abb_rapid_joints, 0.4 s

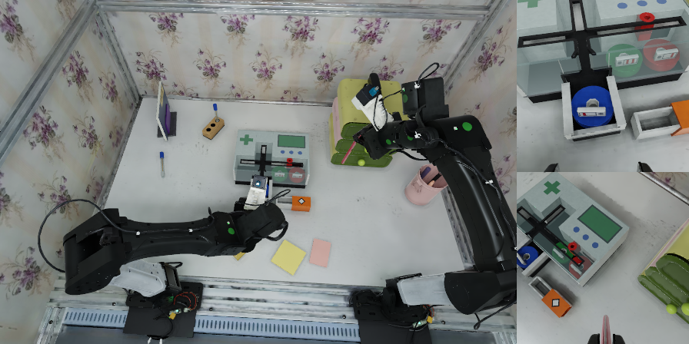R joints 14 80 94 -64 -16 -21, 325 -174 318, 54 42 -73, 64 -77 3, 6. L joints -66 77 40 -12 -44 -38, 236 62 127, 82 -15 -55, -18 -98 -1, 46. Camera -157 49 885, 54 2 -84, 5 -100 1
T_ROB_R: MoveAbsJ [13.6,79.9,93.9,-63.6,-16.2,-20.6], vmax, fine, tool0;
T_ROB_R: g_MoveTo 6.4;
T_ROB_L: MoveAbsJ [-65.5,76.7,39.9,-12.4,-43.7,-38.3], vmax, fine, tool0;
T_ROB_L: g_MoveTo 45.6;

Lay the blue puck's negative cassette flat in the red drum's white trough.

T_ROB_R: g_MoveTo 0.0;
T_ROB_L: MoveAbsJ [-65.3,76.6,39.9,-12.3,-44.6,-38.3], vmax, fine, tool0;
T_ROB_L: g_MoveTo 45.7;
